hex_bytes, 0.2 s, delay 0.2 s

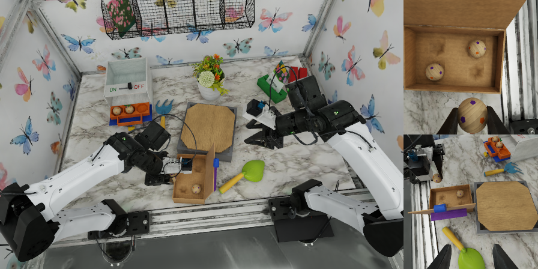R 125 596 352, -75 65 15, 21 1 98, 49. L -124 738 273, 36 93 -1, -2 -1 -100, 33. Camera 860, -2 86 51, 100 3 0

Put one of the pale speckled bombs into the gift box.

8008008008008008007808398098D281981A803B22
